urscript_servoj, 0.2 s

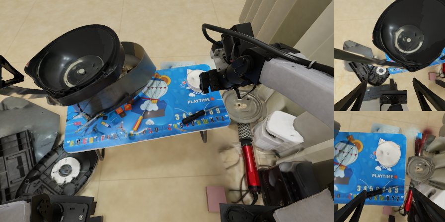R joints 18 103 81 -42 1 2, 418 -176 122, 44 13 -89, 27 -96 -1, 91. L joints 13 78 99 -84 7 11, 277 353 304, 48 -1 -88, 1 -100 1, 92. Camera 60 -29 587, 47 2 -88, 4 -100 0
servoj([0.3120, 1.7973, 1.4181, -0.7260, 0.0184, 0.0386]) # right
rq_move(2) # right
servoj([0.2287, 1.3543, 1.7248, -1.4684, 0.1241, 0.1887]) # left
rq_move(0) # left

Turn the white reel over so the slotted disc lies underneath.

halt
